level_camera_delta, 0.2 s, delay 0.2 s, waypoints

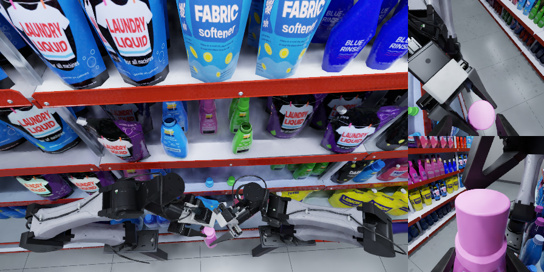R -7 725 112, -84 9 -53, -53 -2 85, 50. L -15 649 126, 76 61 -24, -31 1 -95, 49. Camera 969, -2 84 54, 100 3 0

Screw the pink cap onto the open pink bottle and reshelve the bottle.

R499502502499501499459 L484500500500501505501
